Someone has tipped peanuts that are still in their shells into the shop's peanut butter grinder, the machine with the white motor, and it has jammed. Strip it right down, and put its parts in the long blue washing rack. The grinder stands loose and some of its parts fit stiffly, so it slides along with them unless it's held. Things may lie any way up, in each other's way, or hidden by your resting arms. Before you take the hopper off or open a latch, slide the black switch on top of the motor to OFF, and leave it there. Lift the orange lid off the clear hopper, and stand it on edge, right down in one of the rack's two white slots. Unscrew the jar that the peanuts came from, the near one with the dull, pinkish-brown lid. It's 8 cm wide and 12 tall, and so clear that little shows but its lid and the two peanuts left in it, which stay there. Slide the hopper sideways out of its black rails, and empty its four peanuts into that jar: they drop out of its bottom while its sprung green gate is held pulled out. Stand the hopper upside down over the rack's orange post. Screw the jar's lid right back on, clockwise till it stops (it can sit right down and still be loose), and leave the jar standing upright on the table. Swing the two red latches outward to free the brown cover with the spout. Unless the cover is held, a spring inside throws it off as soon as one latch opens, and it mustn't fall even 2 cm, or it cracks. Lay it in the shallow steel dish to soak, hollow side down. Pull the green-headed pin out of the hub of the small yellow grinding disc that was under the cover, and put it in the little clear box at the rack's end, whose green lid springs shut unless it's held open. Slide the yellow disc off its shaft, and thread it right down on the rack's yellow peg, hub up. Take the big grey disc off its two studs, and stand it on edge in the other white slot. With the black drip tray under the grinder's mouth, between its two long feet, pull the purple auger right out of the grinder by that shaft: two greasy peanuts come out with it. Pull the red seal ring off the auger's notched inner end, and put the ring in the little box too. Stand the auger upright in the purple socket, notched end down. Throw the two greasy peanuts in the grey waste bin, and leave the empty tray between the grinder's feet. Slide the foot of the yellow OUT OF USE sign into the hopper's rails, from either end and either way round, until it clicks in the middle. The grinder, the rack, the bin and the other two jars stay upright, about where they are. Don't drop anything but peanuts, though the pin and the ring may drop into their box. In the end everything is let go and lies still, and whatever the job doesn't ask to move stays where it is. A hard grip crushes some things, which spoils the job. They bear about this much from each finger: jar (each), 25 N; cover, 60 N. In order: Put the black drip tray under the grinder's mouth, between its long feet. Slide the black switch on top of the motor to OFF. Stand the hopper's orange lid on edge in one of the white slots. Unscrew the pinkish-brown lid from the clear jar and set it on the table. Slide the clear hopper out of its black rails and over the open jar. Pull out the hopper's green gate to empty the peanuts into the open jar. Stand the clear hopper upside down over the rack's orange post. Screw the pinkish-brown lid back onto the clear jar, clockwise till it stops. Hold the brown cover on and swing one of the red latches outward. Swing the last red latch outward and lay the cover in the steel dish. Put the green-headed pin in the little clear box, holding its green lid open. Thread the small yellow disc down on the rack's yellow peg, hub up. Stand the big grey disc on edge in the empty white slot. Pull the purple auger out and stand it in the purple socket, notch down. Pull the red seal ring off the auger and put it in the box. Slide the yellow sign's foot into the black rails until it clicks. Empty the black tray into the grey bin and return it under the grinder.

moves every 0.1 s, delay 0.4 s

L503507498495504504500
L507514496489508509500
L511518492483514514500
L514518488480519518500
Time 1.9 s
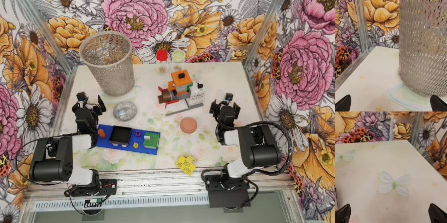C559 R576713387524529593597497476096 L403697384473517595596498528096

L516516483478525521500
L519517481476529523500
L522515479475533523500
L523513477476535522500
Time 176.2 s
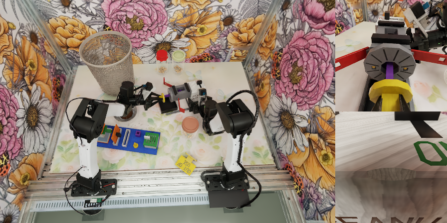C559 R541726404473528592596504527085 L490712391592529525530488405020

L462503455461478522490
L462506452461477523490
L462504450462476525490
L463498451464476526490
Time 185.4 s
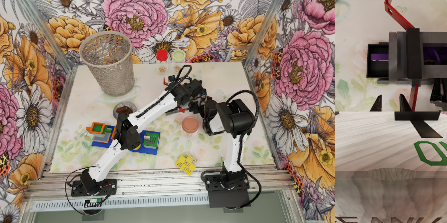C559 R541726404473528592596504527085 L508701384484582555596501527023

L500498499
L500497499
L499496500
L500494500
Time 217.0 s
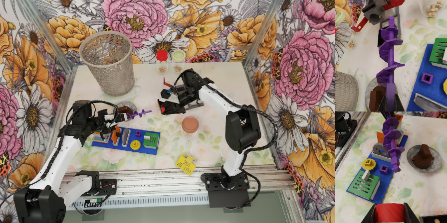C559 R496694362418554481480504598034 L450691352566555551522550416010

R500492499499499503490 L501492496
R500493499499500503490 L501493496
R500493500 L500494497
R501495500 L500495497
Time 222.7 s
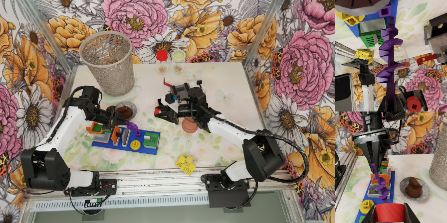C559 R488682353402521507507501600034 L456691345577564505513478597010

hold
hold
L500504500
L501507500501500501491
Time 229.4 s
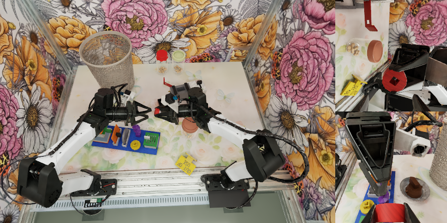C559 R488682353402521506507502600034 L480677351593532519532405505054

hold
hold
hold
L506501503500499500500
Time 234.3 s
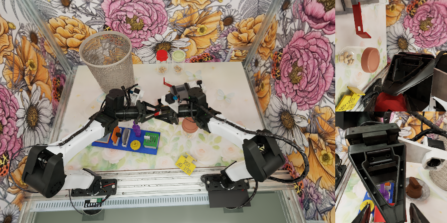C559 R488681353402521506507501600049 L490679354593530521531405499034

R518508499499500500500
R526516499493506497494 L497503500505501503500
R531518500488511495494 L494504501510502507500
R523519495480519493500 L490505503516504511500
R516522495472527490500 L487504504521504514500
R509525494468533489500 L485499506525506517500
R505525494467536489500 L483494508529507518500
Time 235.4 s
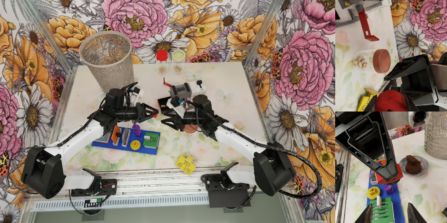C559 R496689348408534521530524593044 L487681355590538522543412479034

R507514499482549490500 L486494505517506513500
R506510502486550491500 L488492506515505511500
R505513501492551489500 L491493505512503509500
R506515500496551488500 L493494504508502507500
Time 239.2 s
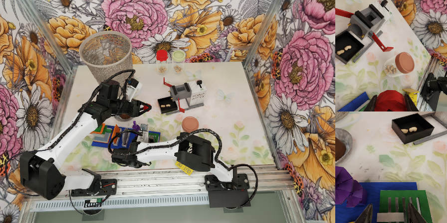C559 R475721342513556582598503483044 L480676359580552530558444441034

R500503500
hold
hold
hold
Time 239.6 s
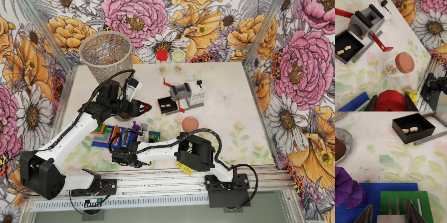C559 R475722342513556582599502483044 L480676359580552530558444441034

hold
R501500500499500500495 L500500500500500500507
R501500500499500500495
R501500500499500500493
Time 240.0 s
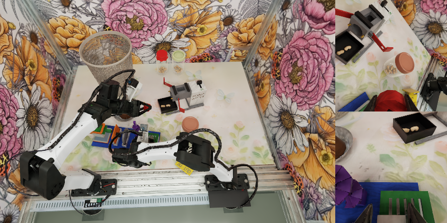C559 R475722342512556582599502484044 L480676359580551530558444441034

R500499500500500501493
R499499499500500501493
R499499499500500501493
R499498499500500501493
R499498499500500501493
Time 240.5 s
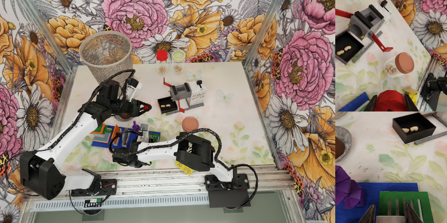C559 R475722342513556582599502484034 L480676359580551530558444441034

R499498499500500501493
R499498499500500501495
R500498499500500501495
R494493500502500515507
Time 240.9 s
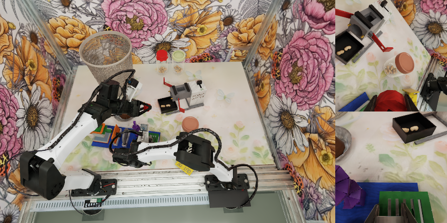C559 R475723342512556582599502484028 L480676359580551530558444441034

R488487502505500528500
R490482501506500537500 L498503492502501502500
R491480501507499540500 L496506484505502503500
R493479500507499541500 L491512470510503506500
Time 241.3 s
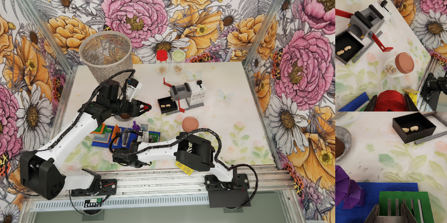C559 R475723342512556582599502484028 L480676359580551530558444441034

R493478500507499542500 L487521458515504509500
R495477500507499541500 L484531454522505512500
R497477499506499541500 L481536457529505515500
R499476499506499542500 L481540473533503517500
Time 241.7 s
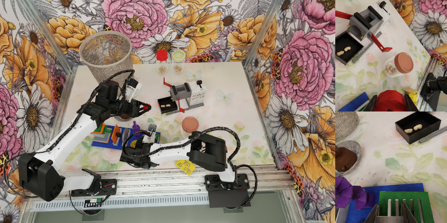C559 R476719342496553585594532485028 L479675357581551531558446439034

R500475499507499542500 L482541488536501518500
R503477498507499542500 L487543504534499518500
R505478498507499541500 L491544511532498518500
R506485497505499533500 L499543515526498516500
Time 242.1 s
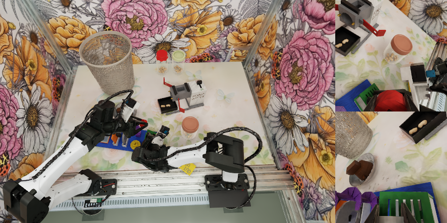C559 R479714342479543588577563488028 L476682339579551535556465425034

R507490497504499526500 L504540516521499513500
R504495498502499515500 L508535516515499509500
R502498499501499508500 L510534515510499507500
R499499500500499504500 L510530512507498505500
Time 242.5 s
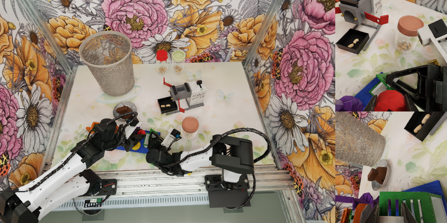C559 R483712341466529589551586491028 L474695335572551547556497417034

R498499500500499503500 L510525511506499502500
R498499500 L507522509505498501500
R498499500 L504522507504499501500
R498499500 L501520503502499502500
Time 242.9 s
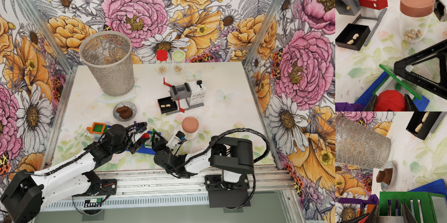C559 R485711341463523590540591493028 L477709338567555550553511416034

R498499500 L499519501501499503500
R498499500 L497515499501499503500
R497499500 L496512498501499503500
R497499500 L495510498501499503500
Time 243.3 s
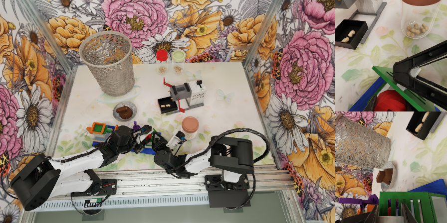C559 R485711341463523590540592493028 L480715340567555550553512416034

R497499500 L494510498501499503500
R497499500 L494510498500499503500
R497499500 L494510498500499503500
R497499500 L495510498500499503500
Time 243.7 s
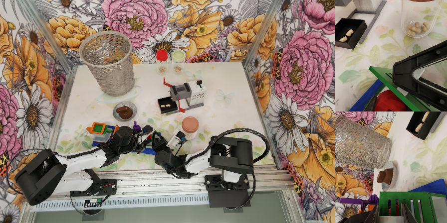C559 R485711340462523590539592493028 L481717341567555551553513416034

R498499500 L496508498
R498499500 L497504499
hold
hold
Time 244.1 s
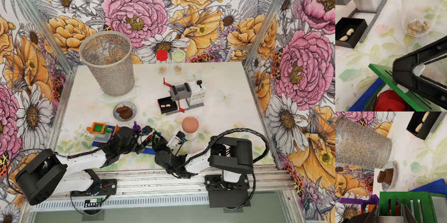C559 R485711341462522590538592493028 L480718341566555551553514417034

hold
hold
L500500500500500500514
L500500500500500500510
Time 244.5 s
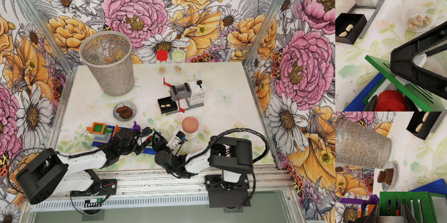C559 R485711341462522590538592493028 L479720340565556551553515417034

L500500500500500500505
hold
hold
hold
hold
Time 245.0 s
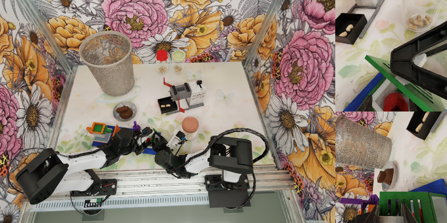C559 R485711341462522590538592493028 L479720340565556551553515417045

hold
hold
L495499496498500502500
L490498492496500504500
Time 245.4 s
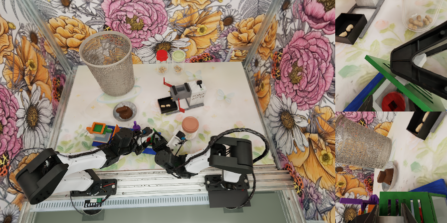C559 R485711341462522590538592493028 L479720340565556551553515417044

L487491489496500504500
L485488488496501505500
L486487488497503507500
L487486488498505509500
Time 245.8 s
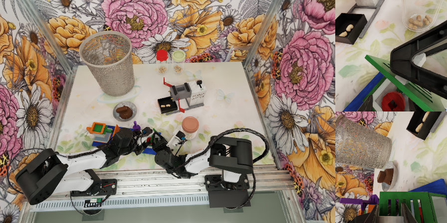C559 R485711341462522590538592493028 L479719340565556551553515417044

R499499500500500500518 L488488487499507512500
R499499500500500500518 L489491485500509514500
R503501500500501499511 L490492483500512516500
R507504500501502496500 L491489483501513516500
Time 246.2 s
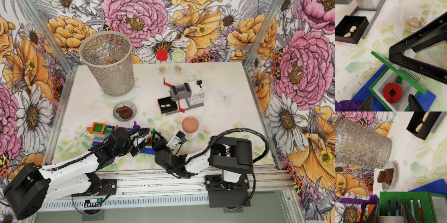C559 R485711341462522590538592493028 L476713337564557551552516416044

R513504493501503493500 L491489480500516517500
R518502487500504491500 L490490478499517519500
R523498478501502485540 L491486476498521521540
R525492472503499481540 L492481475498523523540
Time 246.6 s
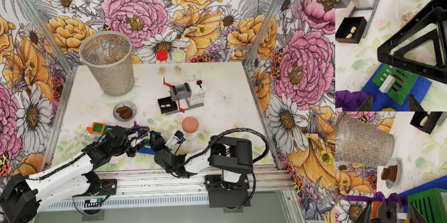C559 R483709340459522589535594493046 L473709334561563548544524413044

R526497474505494471531 L499473488497522523534
R526506479507491461510 L505468500497519522512
R526514484508488454506 L517470527492505513507
R525516486509485451500 L525477547487492505500
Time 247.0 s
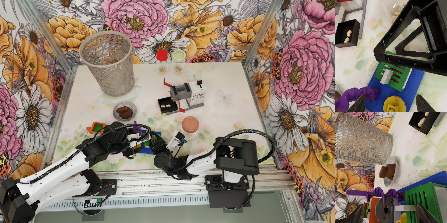C559 R485707334459524588541591494085 L472701330556572540522533408083

R524516486509483451500 L530492561482480496500
R522516486508481452500 L535499566480474488500
R521516486508480452500 L537509566481474482500
R521515487507479453500 L539513568483476477500
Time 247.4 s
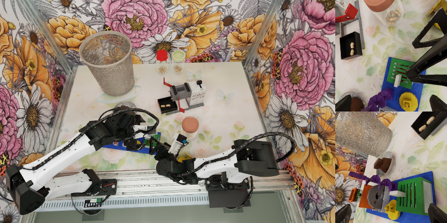C559 R490707328458531585566575506095 L479689339548581533509533406095

R520512487507477454500 L535517567488483475500
R519509487506476456500 L532519566492490475500
R518507487506475457500 L524522562498500475500
R519507487505474457500 L519523558503506476500
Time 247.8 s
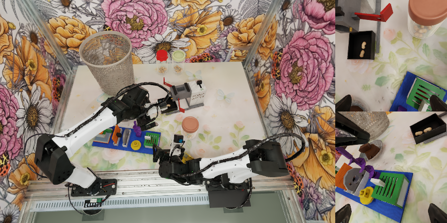C559 R495710325458541581586546522095 L487693359547582532532518407095

R520507488505474458500 L513524549507510478500
R521506489504473458500 L509525541509512481500
R521505489503472459500 L508524528508512484500
R521504489502471460500 L506525519506511487500
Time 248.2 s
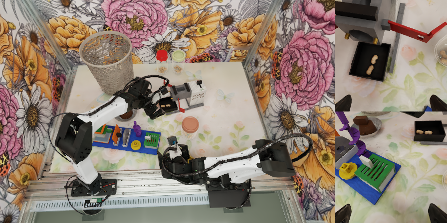C559 R501713322459553574590509543095 L492705379558575531545502411095

R522504489501471461500 L505521510504509490500
R523504489500470462500 L504517505502507493500
R523504489499470462500 L503511501500505495500
R523503489498469463500 L501508499498503497500
